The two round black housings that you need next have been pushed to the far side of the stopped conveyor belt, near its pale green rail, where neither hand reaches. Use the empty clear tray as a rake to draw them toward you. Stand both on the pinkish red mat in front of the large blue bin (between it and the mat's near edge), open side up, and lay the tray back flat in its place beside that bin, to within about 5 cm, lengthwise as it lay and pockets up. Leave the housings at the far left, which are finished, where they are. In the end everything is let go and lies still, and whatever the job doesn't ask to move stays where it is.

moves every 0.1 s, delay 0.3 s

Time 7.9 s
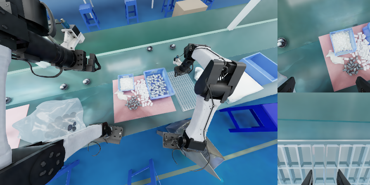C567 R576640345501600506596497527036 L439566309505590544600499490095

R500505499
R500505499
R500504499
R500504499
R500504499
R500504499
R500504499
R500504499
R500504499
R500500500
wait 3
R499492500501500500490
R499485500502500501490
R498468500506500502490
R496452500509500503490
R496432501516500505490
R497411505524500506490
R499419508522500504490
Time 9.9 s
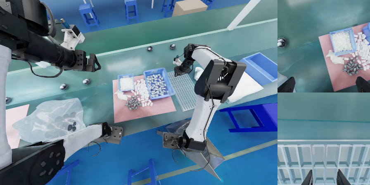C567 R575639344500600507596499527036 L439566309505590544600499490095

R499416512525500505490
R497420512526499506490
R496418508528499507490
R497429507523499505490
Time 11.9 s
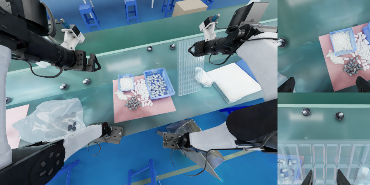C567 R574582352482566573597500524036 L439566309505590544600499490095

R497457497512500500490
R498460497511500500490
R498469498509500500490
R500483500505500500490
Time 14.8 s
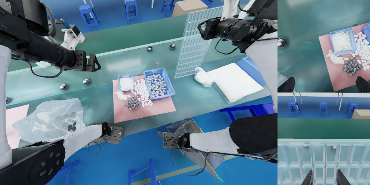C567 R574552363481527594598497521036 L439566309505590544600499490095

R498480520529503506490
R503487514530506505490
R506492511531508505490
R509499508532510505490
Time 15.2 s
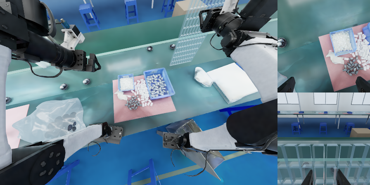C567 R573546371480502598598498520036 L439566309505590544600499490095

R510501507532510505490
R510505510533510505490
R509506513533510504490
R505507518531508504490
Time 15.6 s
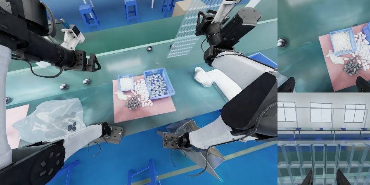C567 R576550376488477597599498511036 L439566309505590544600499490095

R502501521530507503490
R500495520528505503490
R498495521525504503490
R497503523520502503490
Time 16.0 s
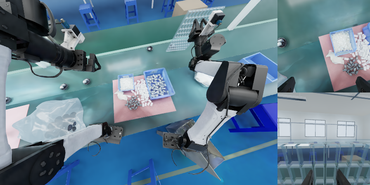C567 R580561386496455589600499503036 L439566309505590544600499490095

R495512528515502503490
R495513520508501503490
R495519523501501503490
R495523530495501503490
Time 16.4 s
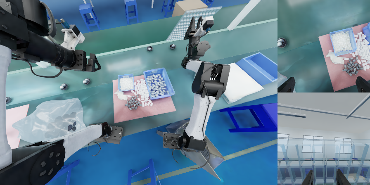C567 R580560395498435576600498501036 L439566309505590544600499490095

R496520529495501503490
R496531534487501503490
R496541539481501503490
R496539534476501502490
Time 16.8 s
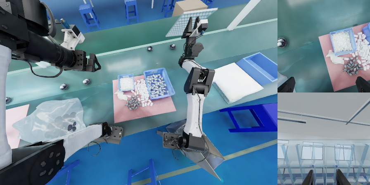C567 R580562400498429571600498500036 L439566309505590544600499490095

R495536527473501501490
R495526506470501501490
R494494483475500499490
R495483468478500499490
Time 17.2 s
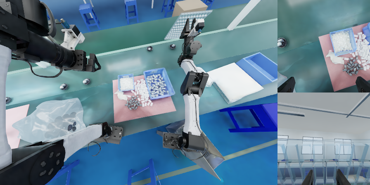C567 R581575409500445583600500500036 L439566309505590544600499490095

R496486462482500498490
R497493458485500498490
R501498457487501498490
R504498455489501498490
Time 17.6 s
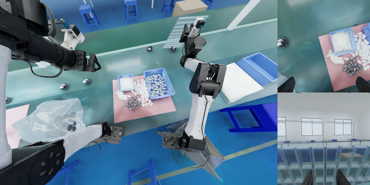C567 R578574401500466594600501501036 L439566309505590544600499490095

R504499457490501499490
R503500469493501499490
R501500473494501499490
R500501475495501499490
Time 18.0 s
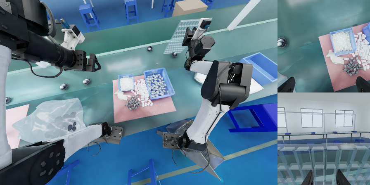C567 R579573387499476597600501501036 L439566309505590544600499490095

R500501474495500499490
R501501477495500499490
R501501482496500499490
R500501484496501499490
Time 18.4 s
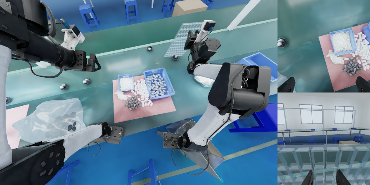C567 R579573379499481598600501501036 L439566309505590544600499490095

R500501485497501499490
R500501485497501499490
R500501485497501499490
R500501484497501499490
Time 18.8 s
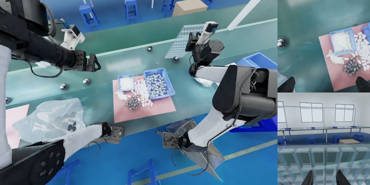C567 R579573376499482598600500501036 L439566309505590544600499490095

R500501485497501499490
R500501488
R500501492
R500501493
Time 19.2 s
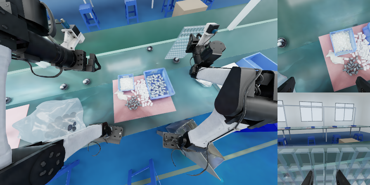C567 R579573373499484599600500501036 L439566309505590544600499490095

R500501493
R500501494
R501501497
hold
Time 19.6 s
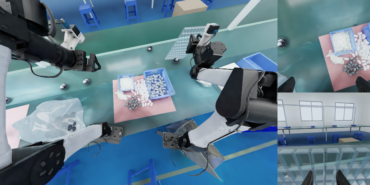C567 R579573372500484599600500500036 L439566309505590544600499490095

hold
hold
R501493500
R500484501
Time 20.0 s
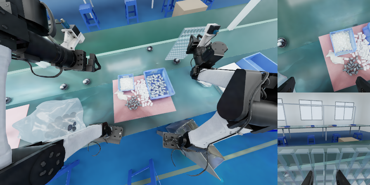C567 R579573371500485599600500500036 L439566309505590544600499490095

R499466502
R499448504
R487444512504498500490
R476448518507497500490
R469463521507497500490
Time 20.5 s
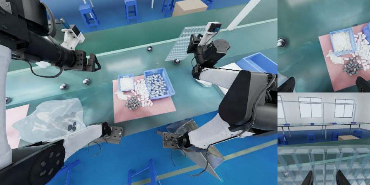C567 R579567372500489599600500500036 L439566309505590544600499490095

R460482525506496501490
R458495529505496501490
R459505533505497502490
R471505526504499502490
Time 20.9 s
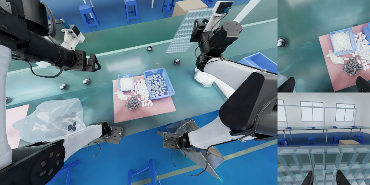C567 R571554376496482598600499504036 L439566309505590544600499490095

R470499524507499502490
R468491524509499502490
R462488528511498501490
R467491521510498501490
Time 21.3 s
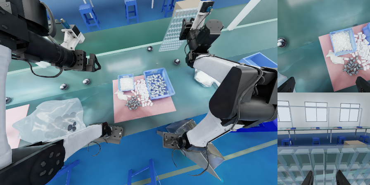C567 R561559384494483598600500507036 L439566309505590544600499490095

R467494520509498501490
R467494522510498502490
R461491527511497502490
R466493520510497502490
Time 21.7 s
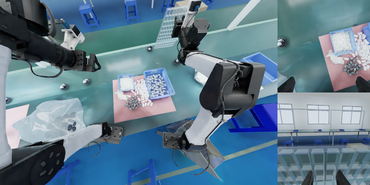C567 R551559391491479597600499509036 L439566309505590544600499490095

R465495519509497502490
R465495520509498502490
R460494525510498503490
R465498519508498502490
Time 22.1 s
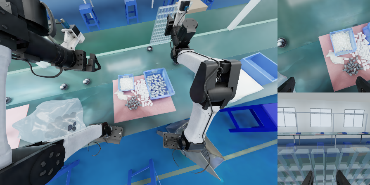C567 R543559397488475596599499512036 L439566309505590544600499490095

R465508519505497502490
R466515522504498502490
R468516523504498502490
R471530521500498501490
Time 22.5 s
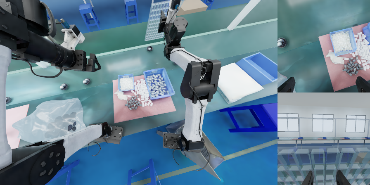C567 R532556404485467593599499515036 L439566309505590544600499490095

R476540518497498500490
R484544514495499500490
R489544511495500500490
R492534497492500500490
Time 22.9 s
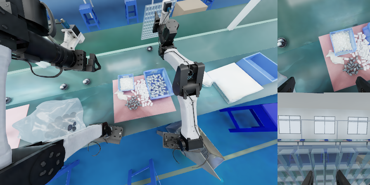C567 R526561410484467593599499517036 L439566309505590544600499490095

R494525485490500499490
R497512470489499499490
R498497462489499498490
R498494458490498498490
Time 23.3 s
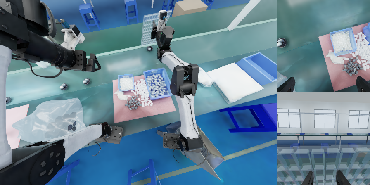C567 R527575409485478596599499516036 L439566309505590544600499490095

R499495458491499499490
R499496458493498499490
R500498458494498499490
R500499458494498500490
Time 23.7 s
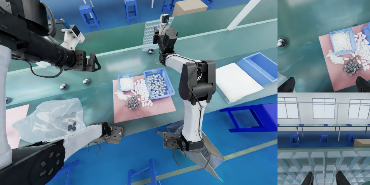C567 R529575397485489598599498515036 L439566309505590544600499490095

R500499461495498500490
R498499473497498500490
R497500478
R497500480499498501490
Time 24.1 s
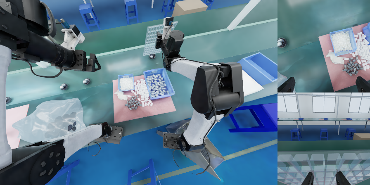C567 R531574383485497599599498515036 L439566309505590544600499490095

R497500479498498501490
R496499482
R495499488
R495499490
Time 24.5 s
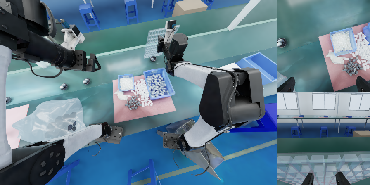C567 R532574374484500599599498516036 L439566309505590544600499490095

R495499491500498501490
R495499490
R495499491
R495498491500498501490
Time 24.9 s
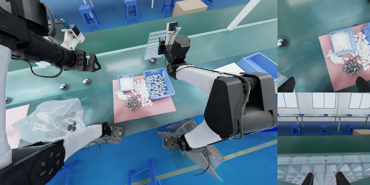C567 R533575371484501599599498516036 L439566309505590544600499490095

R495498492
R494498495
R493498497
R493498499
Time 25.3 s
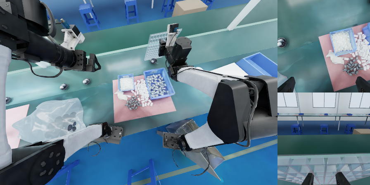C567 R533575368484502599599498516036 L439566309505590544600499490095

R493498499
R494498499
R494498499
R495498499
R495498500
R496498500
R496498500
R496498500
R497498500
R498498500
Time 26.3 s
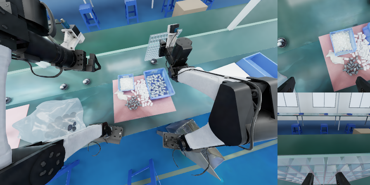C567 R533575368483502599599498517036 L439566309505590544600499490095

hold
R501498501
R502498501
R502498501
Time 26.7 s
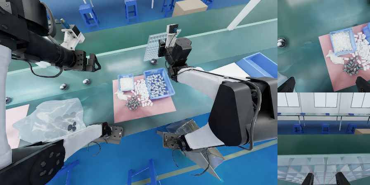C567 R532575368482502598598498518036 L439566309505590544600499490095

R502498501
R502498501
R501498501
R501498500
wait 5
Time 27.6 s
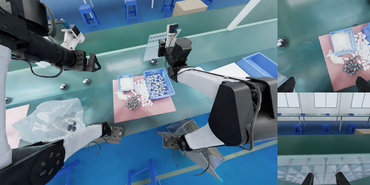C567 R532574368482502598598499518036 L439566309505590544600499490095

hold
R501492501
R500483501
R503465501
R505447501
R524438495500500500490
R541441488499499499490
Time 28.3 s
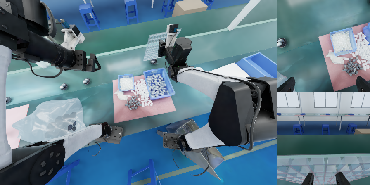C567 R532574368482503598598499518036 L439566309505590544600499490095

R552461485496499499490
R550479487494498499490
R539491488492496499490
R520497491493495499490
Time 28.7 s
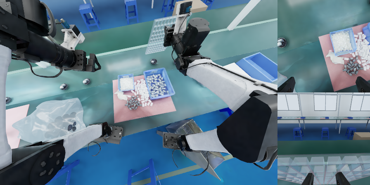C567 R543554366485499599599498515036 L439566309505590544600499490095

R521491489494495499490
R525483486496495498490
R534476483496495498490
R528478485498496498490
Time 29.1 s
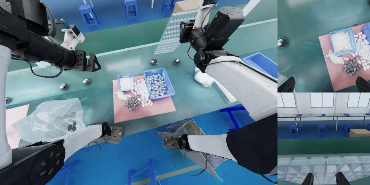C567 R554554364485506599599500515036 L439566309505590544600499490095

R523483480493496497490
R521490475486495496490
R519493475484495496490
R519497470480496495490
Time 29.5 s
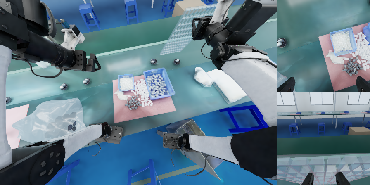C567 R566549360485508599599500515036 L439566309505590544600499490095

R511507467476496494490
R504517465471495494490
R502524464469496494490
R502534466467497495490
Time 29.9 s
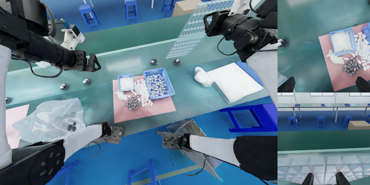C567 R573545354484523596599498516036 L439566309505590544600499490095

R503546470464497495490
R505558474462499495490
R506563475461499495490
R504564475462499495490
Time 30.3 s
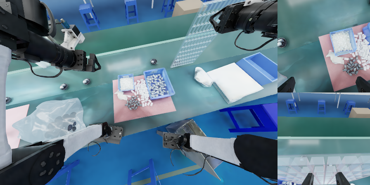C567 R574544346485544589598495519036 L439566309505590544600499490095

R502562476464499495490
R499562479466499495490
R496562481467498495490
R496549484473498496490
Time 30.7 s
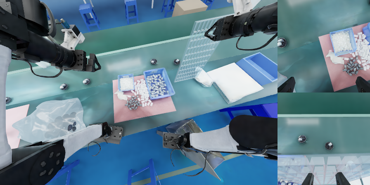C567 R577561342490572569598496519036 L439566309505590544600499490095

R498548485474498496490
R498548485475498496490
R497544487477498497490
R496549487476498497490
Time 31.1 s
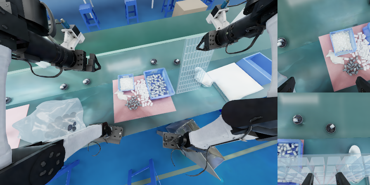C567 R577575341494586551598496519036 L439566309505590544600499490095

R497550487476498497490
R497551487476498497490
R497553488477498497490
R496556486476499498490
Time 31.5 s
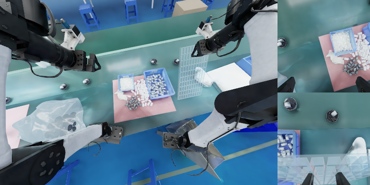C567 R577587341497593537598495520036 L439566309505590544600499490095

R498564482474499497490
R499555479476499498490
R498552481479499499490
R497550484482499499490
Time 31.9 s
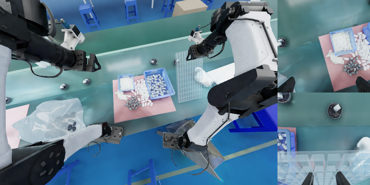C567 R576601344500597525598495521036 L439566309505590544600499490095

R495555487482499500490
R494561491484499500490
R495563492486499500490
R496557492488499501490
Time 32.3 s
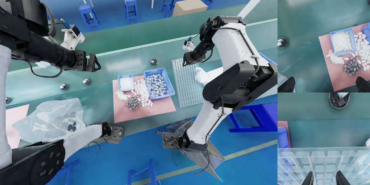C567 R576612344501599517597495522036 L439566309505590544600499490095

R496550494490499501490
R496543495492499501490
R496539493492499501490
R496535492492499501490
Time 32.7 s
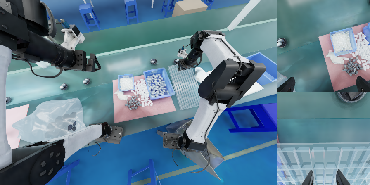C567 R575624345502599512597496522036 L439566309505590544600499490095

R496531491492499501490
R496529491492499501490
R496528490493499501490
R496527490493499501490
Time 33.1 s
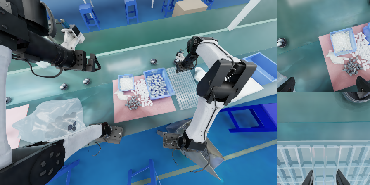C567 R575630346502599511597496522036 L439566309505590544600499490095

R496526490493499501490
R496525490493499501490
R496525490493499501490
R496523490493499501490
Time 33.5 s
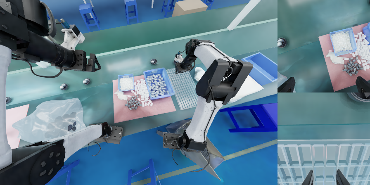C567 R575634347502599511597496522036 L439566309505590544600499490095

R496520490493499501490
R496518490493499502490
R497517489493499502490
R497517489493499502490
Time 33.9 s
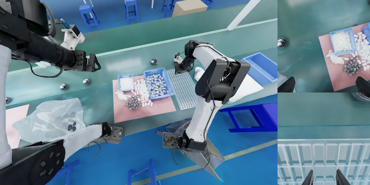C567 R575636347502599511597495522036 L439566309505590544600499490095

R497516489493499501490
R497514489493499501490
R497509490494499501490
R498503491496500501490
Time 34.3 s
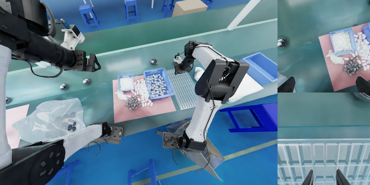C567 R575638347502599510597496522036 L439566309505590544600499490095

R498503492496500501490
R498503492496500501490
R498503493496500501490
R498502493496500501490
R498502493496500501490
R498502493497499501490
R498502493497499500490
